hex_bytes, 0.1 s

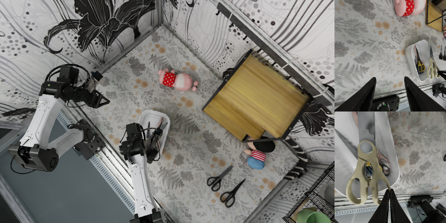R -77 876 -28, 22 97 -9, 81 -24 -54, 5. L -306 833 225, 55 83 7, 70 -42 -57, 58. Camera 997, 0 98 19, 100 0 0

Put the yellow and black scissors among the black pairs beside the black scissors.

7FF8157E780B80B801FFF800800800800800800560
